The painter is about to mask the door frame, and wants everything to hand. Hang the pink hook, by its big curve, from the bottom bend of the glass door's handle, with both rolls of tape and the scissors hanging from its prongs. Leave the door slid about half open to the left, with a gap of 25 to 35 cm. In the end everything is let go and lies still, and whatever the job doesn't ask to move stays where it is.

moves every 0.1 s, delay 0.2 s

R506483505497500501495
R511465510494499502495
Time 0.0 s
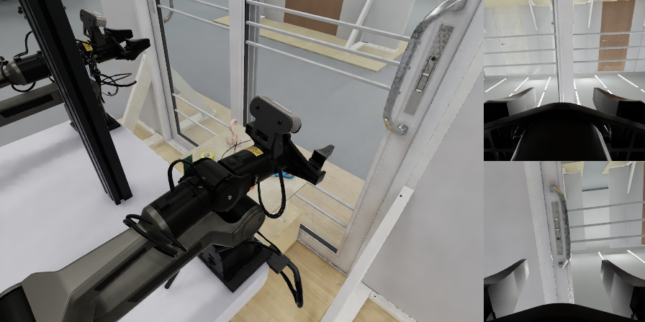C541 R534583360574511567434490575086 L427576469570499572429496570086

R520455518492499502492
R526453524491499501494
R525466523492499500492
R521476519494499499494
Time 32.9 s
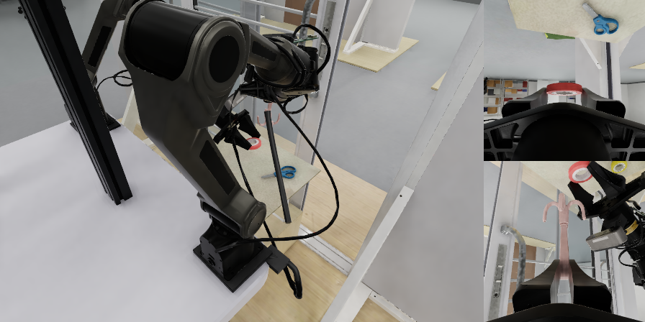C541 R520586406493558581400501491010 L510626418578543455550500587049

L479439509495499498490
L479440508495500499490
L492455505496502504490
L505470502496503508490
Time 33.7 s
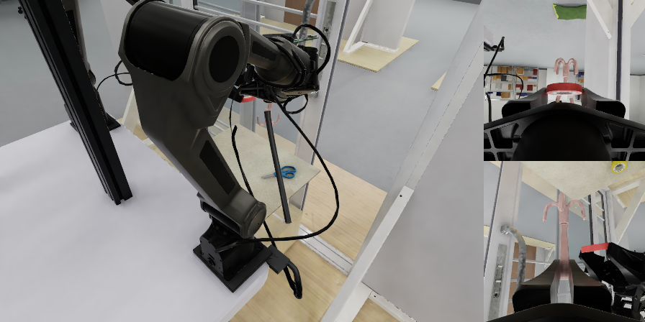C541 R520586406493558581400501491010 L506593418574538445558505581049

L515510509499495507490
L515508509499495506490
L515508509500495505490
L515507508500495505490
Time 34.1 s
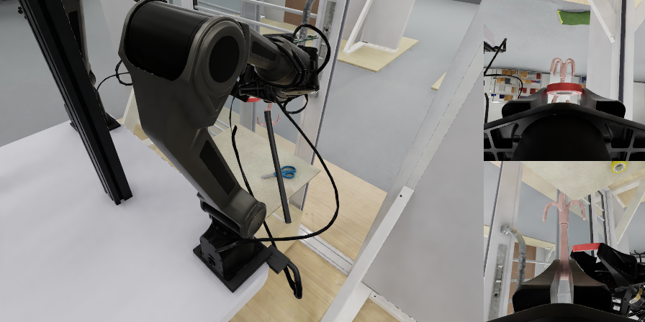C541 R520586406493558581400501491010 L510594418571542444559508580049

L512507508500495504490
L510506509499494503490
L508505509499494502490
L508504509499494502490
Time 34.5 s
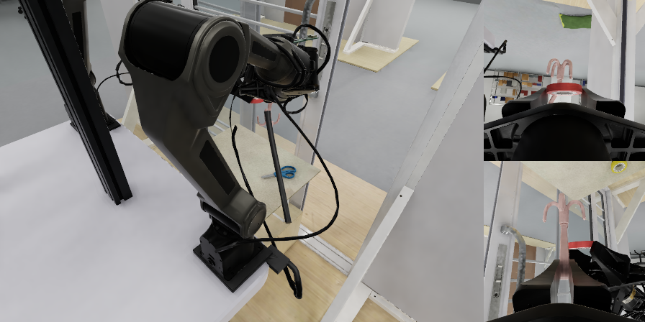C541 R520586406493558581400501491010 L512595418569544443560509580049

L508503509499494502490
L507503509499494502490
L506503508500494501490
L504502506500496501490
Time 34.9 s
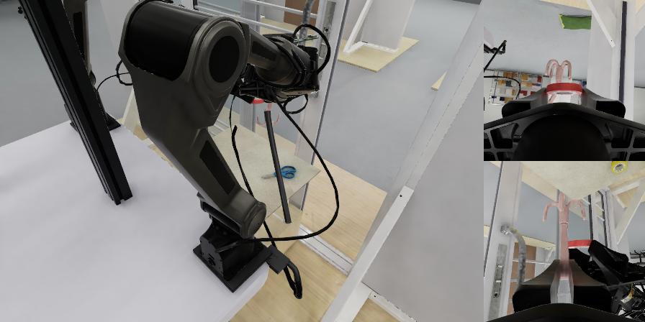C541 R520586406493558581400501491010 L512596418570544443559510580049

L503501504
hold
hold
hold
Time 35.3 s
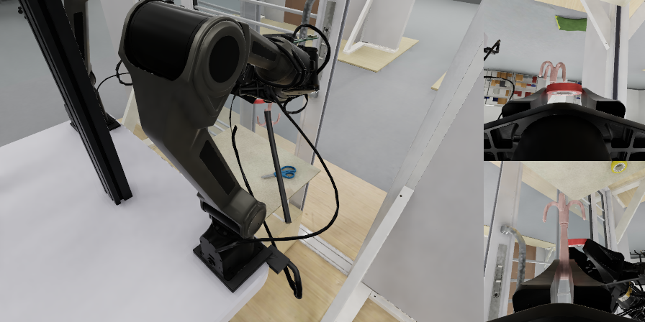C541 R520586406493558581400501491010 L513597420571545446555511582049

hold
L504500497
L509501494
L512503492
L512505490
L509507492
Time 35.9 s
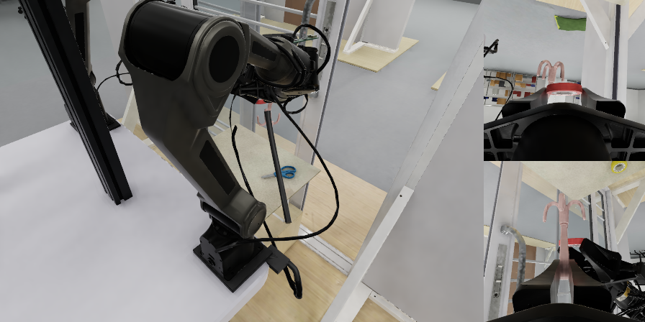C541 R520586406493558581400501491010 L516597419571545446555510583049

L505508494
L503509497
L501509498500501498490
L500508497496502498490
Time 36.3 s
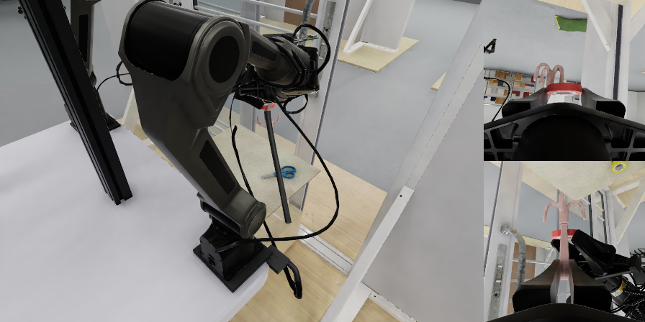C541 R520586406493558581400501491010 L518600418571545447554512583049

L498508495493502498490
L496505494493503499490
L495505495490503498490
L495504497487503497490
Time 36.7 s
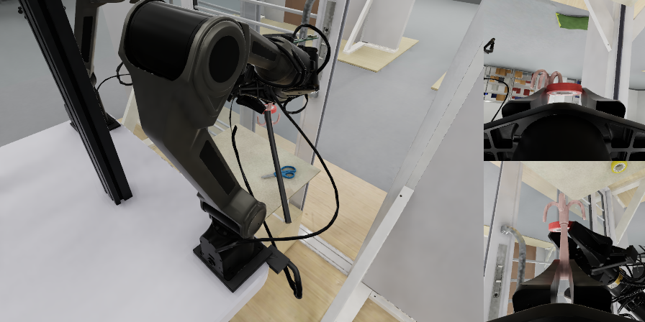C541 R520586406493558581400501491010 L519603417572542444555515582049

L495503498484503495490
L495502500483502494490
L495498499488502494490
L495495498493502495490
